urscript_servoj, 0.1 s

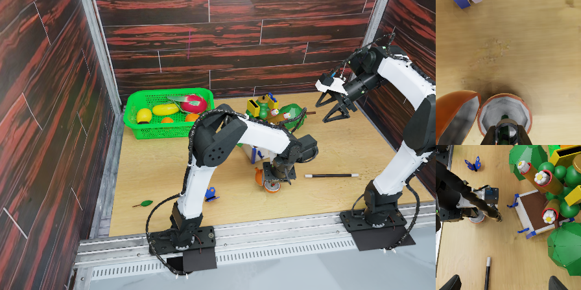R joints 4 84 89 -86 -44 -79, 252 -173 267, 6 70 -71, 100 -7 1, 76. L joints -72 106 72 -48 -18 -67, 166 -19 52, 33 -2 -94, -5 -100 0, 22. Camera -462 256 835, 72 -9 -68, -12 -99 0
servoj([0.0645, 1.4631, 1.5447, -1.5077, -0.7720, -1.3839]) # right
rq_move(48) # right
servoj([-1.2517, 1.8548, 1.2570, -0.8352, -0.3191, -1.1708]) # left
rq_move(195) # left

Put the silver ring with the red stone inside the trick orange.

rq_move(47) # right
servoj([-1.2521, 1.8657, 1.2248, -0.7925, -0.3180, -1.1681]) # left
rq_move(224) # left
